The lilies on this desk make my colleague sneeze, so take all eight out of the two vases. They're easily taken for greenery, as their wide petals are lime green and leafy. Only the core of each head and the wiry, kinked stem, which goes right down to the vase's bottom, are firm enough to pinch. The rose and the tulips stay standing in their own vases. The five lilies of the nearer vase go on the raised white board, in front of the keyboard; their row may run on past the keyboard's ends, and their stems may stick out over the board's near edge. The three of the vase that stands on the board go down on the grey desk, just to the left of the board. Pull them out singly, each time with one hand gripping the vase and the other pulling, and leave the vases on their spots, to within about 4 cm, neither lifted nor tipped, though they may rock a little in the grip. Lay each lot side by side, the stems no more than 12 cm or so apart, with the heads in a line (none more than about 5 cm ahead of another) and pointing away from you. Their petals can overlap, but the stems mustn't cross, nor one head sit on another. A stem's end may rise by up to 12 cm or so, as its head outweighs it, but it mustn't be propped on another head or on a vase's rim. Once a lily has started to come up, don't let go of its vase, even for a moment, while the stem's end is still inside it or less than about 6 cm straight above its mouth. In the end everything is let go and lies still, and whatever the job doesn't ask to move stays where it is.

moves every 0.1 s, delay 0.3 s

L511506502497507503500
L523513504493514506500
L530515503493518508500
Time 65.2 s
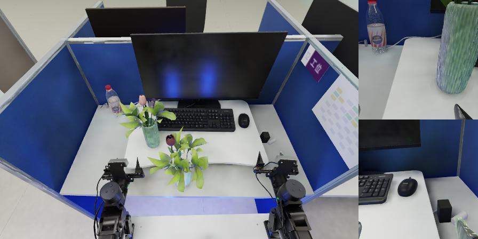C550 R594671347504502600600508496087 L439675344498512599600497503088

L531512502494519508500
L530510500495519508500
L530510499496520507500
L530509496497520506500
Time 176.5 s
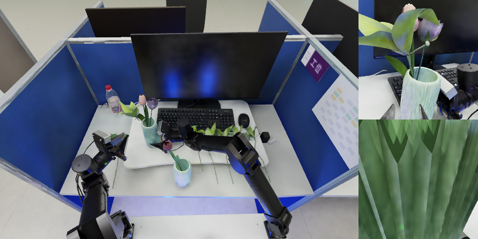C550 R459689379403521508508501600072 L441650358553494585584485447024

R500502500 L507499513500503498500
R500502499 L514500526499506497500
R501502500 L515498530498506497500
R500502500 L516496530499504498500
R500502499 L518496531499503498500
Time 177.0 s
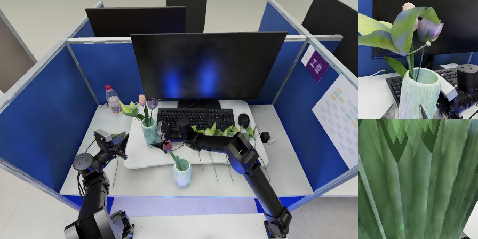C550 R459689379403521508508501600072 L443651363556494583581483444024

R501502500 L511497520
R500502500 L511497518
R500502500 L515497522
R501502500 L511498516501500501494
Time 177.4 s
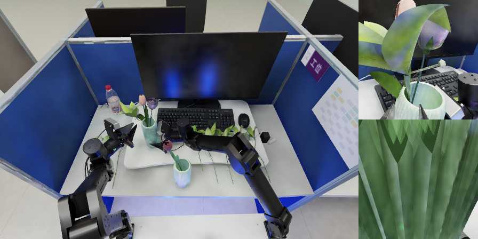C550 R459689379403521508508501600072 L450650373560494580578479441024

R501502500 L503499506501499501494
R500502500 L500499501501500501488
R500502499 L500499501500500501490
R501502500 L500499501500500501492
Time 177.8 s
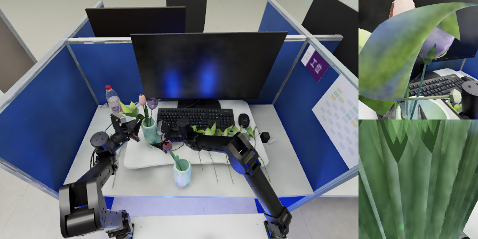C550 R459689379403521508508501600072 L453650378560494580578479440020

R500502500 L500499500500500500495
R500502500 L500499500501500500495
hold
R501502500
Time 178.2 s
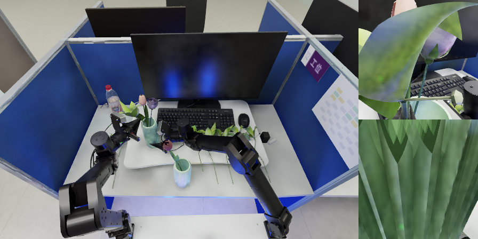C550 R459689379403521508508501600072 L453650379559495580578480441004

R501502500
R500502499 L501487501500500500504
R500502499 L501474502
R501502500 L500461503
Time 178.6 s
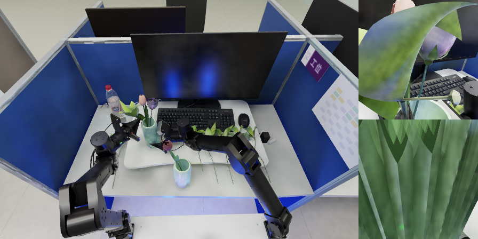C550 R459689379403521508508501600072 L453650379560494580578480441003

R500502500 L499459503
R500502500 L495456502
R500502499 L493454501
R500502499 L490453499
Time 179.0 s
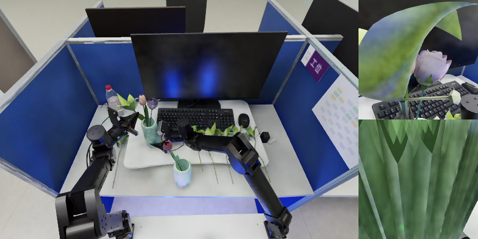C550 R459689379403521508508501600072 L453638380559493580578481440003

R500502500 L488454498
R500502500 L487453498497501499500
R501502500 L487453498497501499500
R501502500 L489453499497501499500
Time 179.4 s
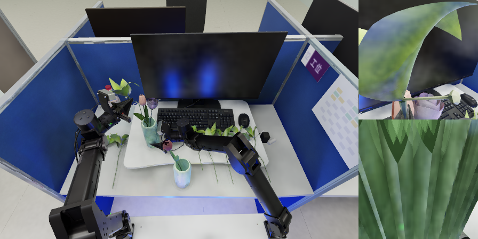C550 R459689379403521508508501600072 L450619381559493580579482441003

R500502500 L490452499497501499500
R500502500 L495473499497501499500
R501502500 L498494500497501499500
R501502500 L500505501497501499500
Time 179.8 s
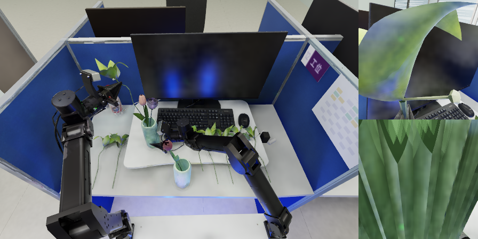C550 R459689379403521508508501600072 L445598380559493580579482441003

R500502499
R500502499
R500502500
R501502500
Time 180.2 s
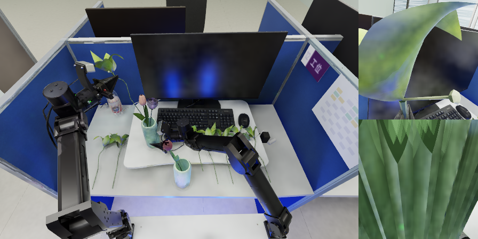C550 R459689379403521508508501600072 L444594381559494580578481441003

R500502499
R500502500
R501502500 L491511499496498502500
R501502500 L481523499492497505500
R500502500 L476532500490496507500
R500502499 L485524501494498505500
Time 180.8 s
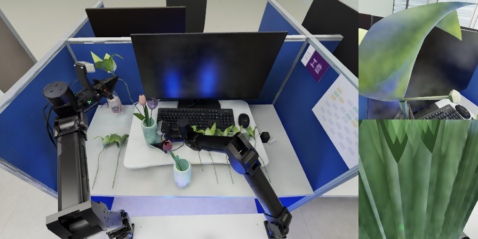C550 R459689379403521508508501600072 L443595380559495580578480441003

R500502499 L486524501493498505500
R500502500 L482527500492497507500
R500502500 L477534500490496507500
R500502499 L485525500493497505500
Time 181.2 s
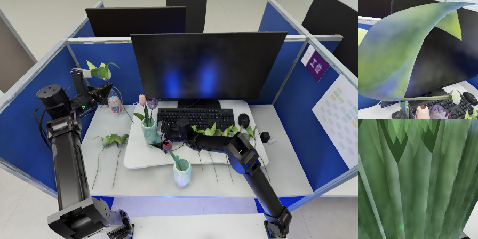C550 R459689379403521508508501600072 L436603380555506583582479447003

R501502500 L485524500494497506500
R500502500 L480527499493497507500
R500502499 L475534500490496507500
R501502500 L484524500492498505500
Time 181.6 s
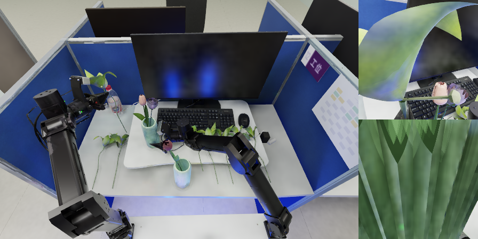C550 R459689379403521508508501600072 L429613379550520584586479454003

R500502500 L485523499493498506500
R500502500 L481526499493497507500
R501502500 L476534499490496507500
R501502500 L484524500493498505500
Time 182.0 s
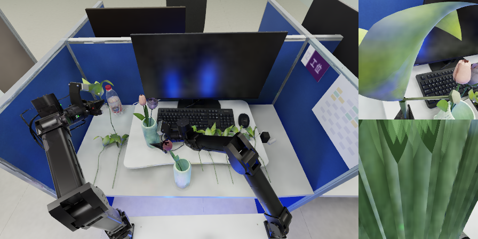C550 R459689379403521508508501600072 L422622379545531584589480459003

R500502500 L485523499493498506500
R500502500 L482526499492497507500
R500502499 L477533499489496507500
R501502500 L485523499493498505500
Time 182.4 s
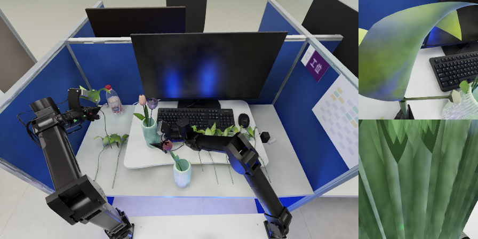C550 R459689379403521508508501600072 L414633379538543582592483466003

R501502500 L485523498493498506500
R500502500 L482527499491497507500
R500502499 L479534498488495507500
R500502499 L479534498488495508500
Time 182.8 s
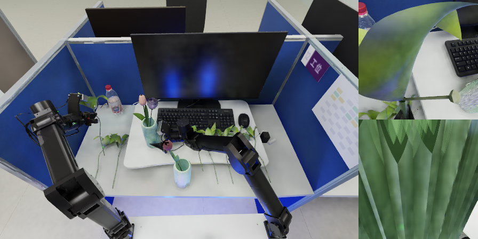C550 R459689379403521508508501600072 L407641378531553579595486471003

L479533498488495508500
R501502500 L481531498489496507500
R500502500 L482533498488496507500
R500502499 L482535498486495508500
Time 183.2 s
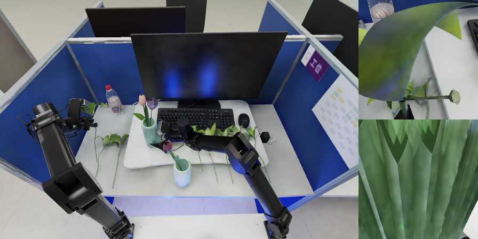C550 R459689379403521508508501600072 L400652378521566572597492479003

R501502500 L487528498488496507500
R500502500 L487528497488495508500
R500502500 L485531498486495509500
R501502500 L488525498489496506500
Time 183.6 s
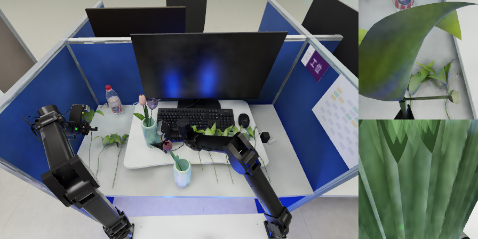C550 R459689379403521508508501600072 L391665377508580560599500488003

R500502499 L489525498489495507500
R500502499 L488527498487494509500
R500502500 L487534499483492511500
R500502500 L487534498483492511500
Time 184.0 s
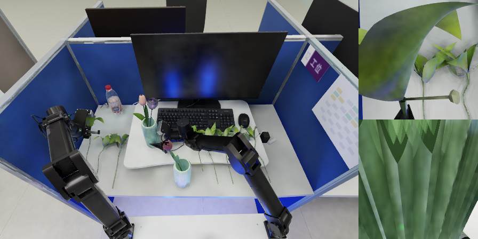C550 R459689379403521508508501600072 L387674376498587549599507492003

R500502499 L486531497483492511500
R501502500 L486531497483492511500
R500502500 L487531495483491512500
R500502499 L488531494483491512500
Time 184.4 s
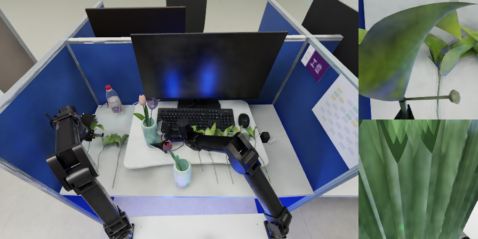C550 R459689379403521508508501600072 L383686376483594530598519497003

R501502500499500499516 L489530495485492510500
R500502500499500499516 L492528495488494508500
R499494500501499501510 L494523495491496506500
R497479502505499505500 L495515497494497504500
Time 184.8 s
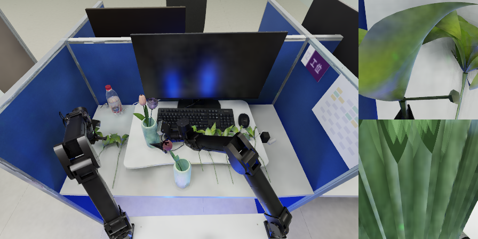C550 R460690379403522508508502600074 L378697375468594508595532501003

R497480501505499505500 L497512498497498503500
R497483501504499504500 L498511498
R498490500502499502500 L499512498
R499496499 L500512498
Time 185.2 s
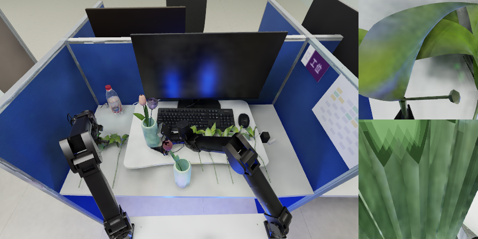C550 R460694379404526508509504599087 L376705374462593498593538502003

L500511497
L500510497
L500510497
L500509497
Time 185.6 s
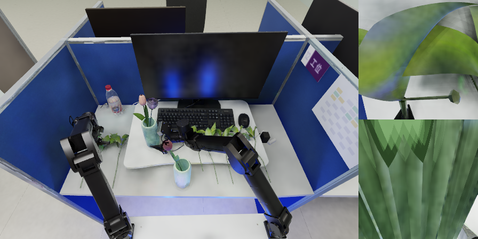C550 R460690379403523508509502600087 L376709375462592498592538502003

L500506497497500501522
L500506497498500500522
L501504496498500500513
L501502497
